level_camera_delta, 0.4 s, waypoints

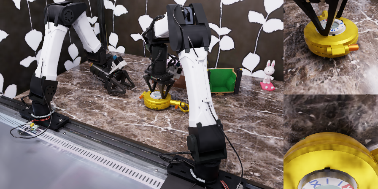R 59 471 878, -2 100 -2, 60 -1 -80, 69. L -65 489 955, 80 31 -51, -54 0 -84, 61. Camera 527, -1 48 88, 100 1 0

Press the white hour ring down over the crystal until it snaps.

R499500502501500500501 L500500500500500500501
